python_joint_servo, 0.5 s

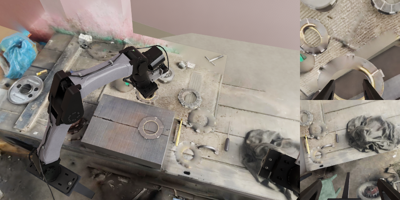R joints -14 76 99 -85 -6 -11, 273 -355 322, 48 1 -88, -1 -100 -2, 92. L joints -23 127 118 -69 0 1, 444 126 120, 19 -7 -98, -40 -92 -2, 48. Camera 8 -110 861, 47 24 -85, 45 -89 0
right.servo_j([-0.246, 1.331, 1.730, -1.477, -0.111, -0.199])
right.gripper.move(0.092)
left.servo_j([-0.399, 2.215, 2.058, -1.203, 0.001, 0.012])
left.gripper.move(0.048)

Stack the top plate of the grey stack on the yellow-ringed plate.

left.servo_j([-0.570, 1.947, 1.761, -1.076, -0.078, -0.192])
left.gripper.move(0.068)
